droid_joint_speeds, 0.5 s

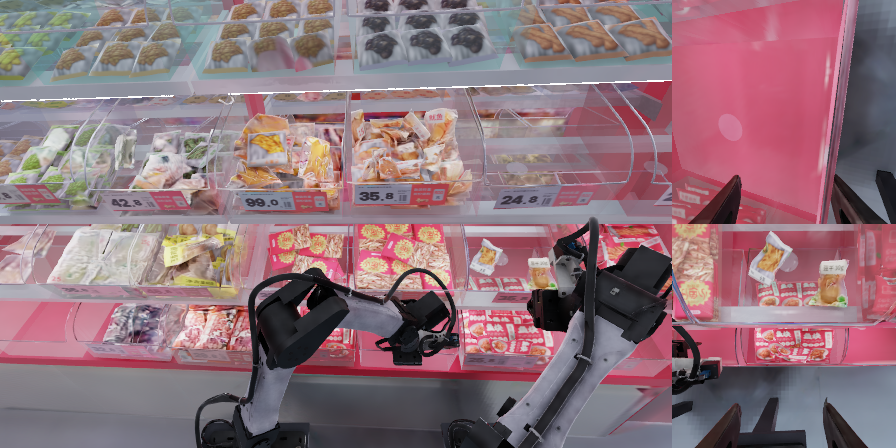R joints -48 46 67 -81 -27 -37, 162 -312 163, 63 -2 -77, -4 -100 0, 55. L joints -60 113 66 -24 -11 36, 236 -89 -97, 34 -18 -92, -93 4 -35, 60. Camera -240 34 750, 74 5 -67, 2 -100 -6

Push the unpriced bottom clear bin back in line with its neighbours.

[0.00, 0.00, 0.00, 0.00, 0.00, 0.00, 0.41, -0.10, -0.26, 0.03, -0.23, -0.04, -0.08, 0.34]
